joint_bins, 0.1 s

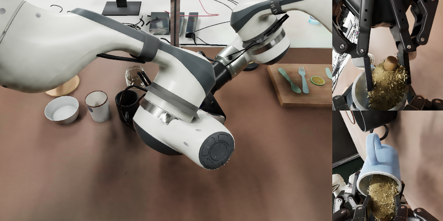R joints 15 46 16 -88 56 103 -14, 456 -24 153, -58 72 -38, -14 -55 -83, 40. L joints -36 39 -34 -101 85 106 -65, 464 16 132, 77 25 -58, -37 -56 -74, 81. Camera -10 -3 676, 65 4 -76, 4 -100 -1

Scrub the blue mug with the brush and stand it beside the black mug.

133 122 128 127 113 137 99 1 128 128 128 128 128 128 128 122
